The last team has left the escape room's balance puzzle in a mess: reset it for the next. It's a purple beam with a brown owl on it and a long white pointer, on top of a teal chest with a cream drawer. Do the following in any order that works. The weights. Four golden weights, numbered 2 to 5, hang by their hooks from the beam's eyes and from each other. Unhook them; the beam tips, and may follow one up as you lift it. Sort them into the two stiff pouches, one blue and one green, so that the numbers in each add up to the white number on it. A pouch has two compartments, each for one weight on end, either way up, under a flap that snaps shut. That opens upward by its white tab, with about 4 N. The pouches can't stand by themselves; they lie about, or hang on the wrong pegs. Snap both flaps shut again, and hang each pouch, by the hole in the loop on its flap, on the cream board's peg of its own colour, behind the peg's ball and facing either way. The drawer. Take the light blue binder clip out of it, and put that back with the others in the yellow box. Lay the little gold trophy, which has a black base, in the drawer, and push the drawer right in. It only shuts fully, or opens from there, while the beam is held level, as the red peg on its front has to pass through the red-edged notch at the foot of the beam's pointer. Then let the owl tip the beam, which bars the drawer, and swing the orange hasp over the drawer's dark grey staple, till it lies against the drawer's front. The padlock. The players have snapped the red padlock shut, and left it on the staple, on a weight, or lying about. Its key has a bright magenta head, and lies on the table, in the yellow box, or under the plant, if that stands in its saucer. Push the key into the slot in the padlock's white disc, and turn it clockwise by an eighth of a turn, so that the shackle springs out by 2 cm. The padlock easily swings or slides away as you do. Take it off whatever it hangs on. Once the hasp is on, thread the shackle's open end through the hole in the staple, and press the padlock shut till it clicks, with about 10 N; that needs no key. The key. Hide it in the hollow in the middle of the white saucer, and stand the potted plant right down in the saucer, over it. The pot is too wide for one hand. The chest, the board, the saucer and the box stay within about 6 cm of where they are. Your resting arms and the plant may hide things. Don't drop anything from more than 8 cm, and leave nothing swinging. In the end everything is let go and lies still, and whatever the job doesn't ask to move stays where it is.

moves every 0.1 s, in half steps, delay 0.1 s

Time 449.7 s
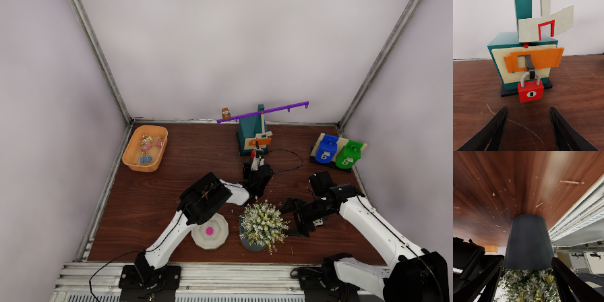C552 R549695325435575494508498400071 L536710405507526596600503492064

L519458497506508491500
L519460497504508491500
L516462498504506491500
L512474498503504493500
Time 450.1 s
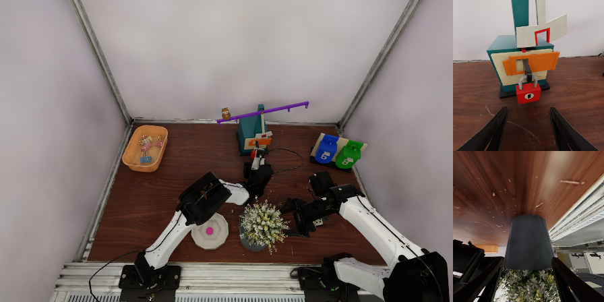C552 R549695325435575494508498400071 L537707404510525596599501490064

L506490500
hold
L500506500
L500506500
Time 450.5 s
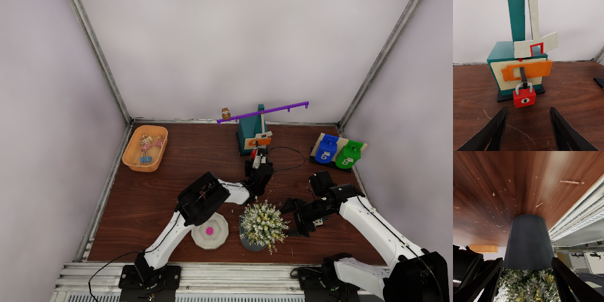C552 R549695325435575494508498400071 L538704404512523597599499488064

L499506502
L499506502
L499504502
L499506502
L499504502
L499504502
L499504502
L499504502
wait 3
L500504500
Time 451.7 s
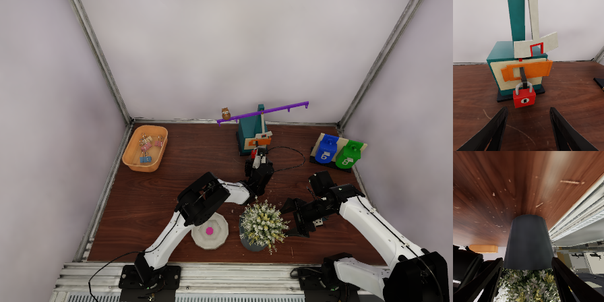C552 R549695325435575494508498400071 L538704404512523596599499488064

L498506499
L498506499
L481496494489498496500
L463486490477498489500
L447472481464500481500
L435452479459500473500
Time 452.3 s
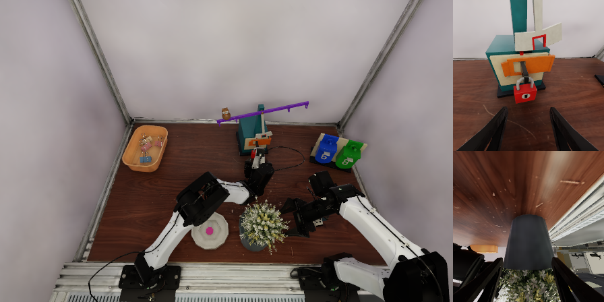C552 R549695325435575494508498400071 L537705403512530595599497488064

L428444480456498470500
L428460476452500470500
L427482467446502472500
L428496460443504475500
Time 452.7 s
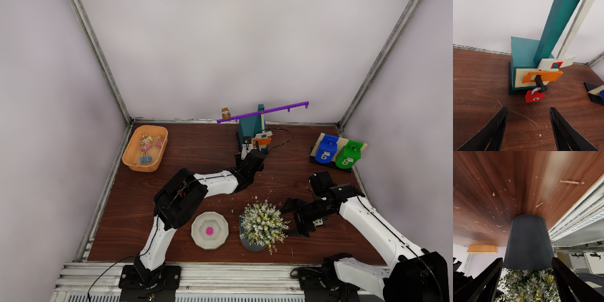C552 R549695325435575494508498400071 L527693402517544588597478492064

L429494457443504475500
L432488456443504475500
L435482453444504473500
L437474453445504471500
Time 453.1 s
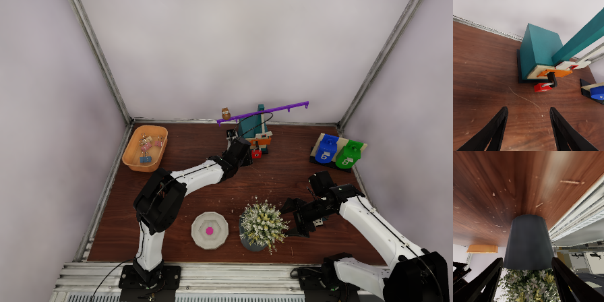C552 R549695325435575494508498400071 L516691399524562574594465499064

L440464457447504470505
L442456456448504469505
L443454454450504469500
L445454450448506469500
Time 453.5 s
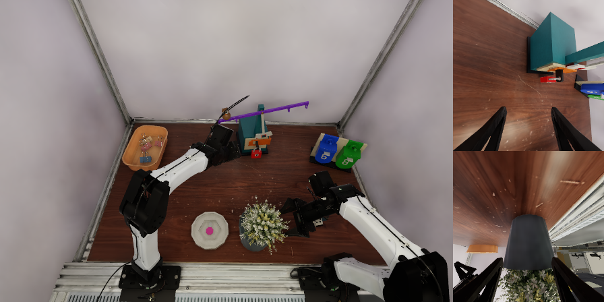C552 R549695325435575494508498400071 L505686397533575557588454511068

L452460442447504470500
L459464436447502470500
L474476419446498474500
L485486408445494476500
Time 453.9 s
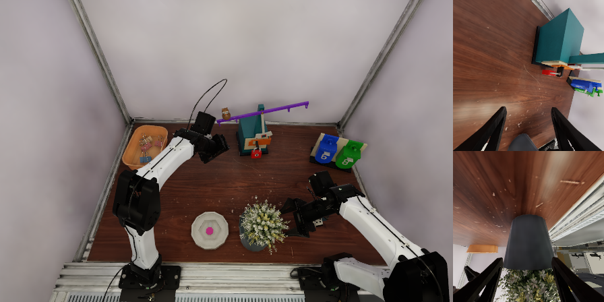C552 R549695325435575494508498400071 L496682393542582540581446525068

L502496397445490480500
L512500393446484485500
L520504390449480488500
L524514385448478490500
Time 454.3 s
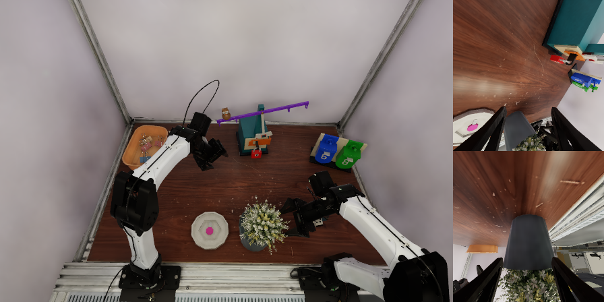C552 R549695325435575494508498400071 L496682383547586521574449543068

L518514406458484492500
L517516410457482494500
L517516410457480494500
L513512419463484496500
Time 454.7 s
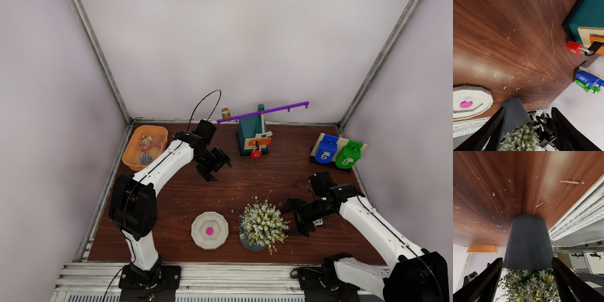C552 R549695325435575494508498400071 L500686370548587507567458561068

L517512414461484495505
L518512410459480494505
L512512421465484495500
L516512416462482493500
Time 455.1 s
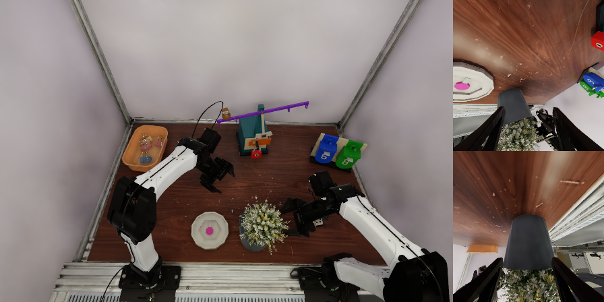C552 R549695325435575494508498400071 L502689361549587498562467571073

L520512413459480494500
L515510424465484495500
L518508423464484494500
L514506432466484493500
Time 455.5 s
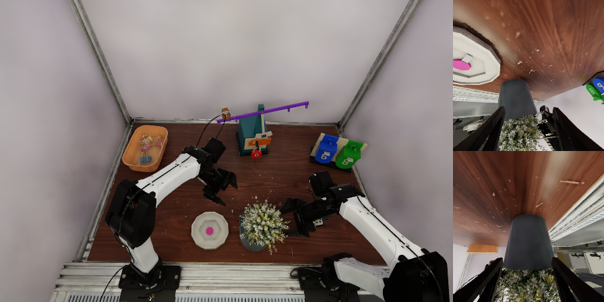C552 R549695325435575494508498400071 L505692351551585488556479580073

L513506430466484493500
L511502440472488495500
L510500448476490495500
L508498454478492496500
